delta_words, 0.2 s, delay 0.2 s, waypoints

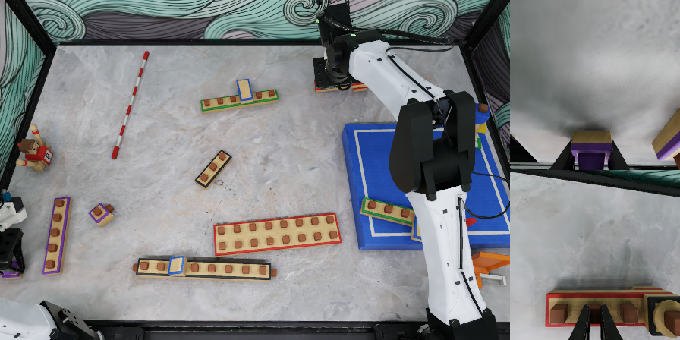R 194 677 600, 13 85 50, 99 -16 2, 13. L -475 700 143, 3 96 -27, 100 -1 6, 30. Camera 717, 0 89 45, 100 0 0

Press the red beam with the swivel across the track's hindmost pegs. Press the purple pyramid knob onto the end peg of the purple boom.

R tipaway 0 close 13 L right 30 up 44 away 5 cw 1 close 13
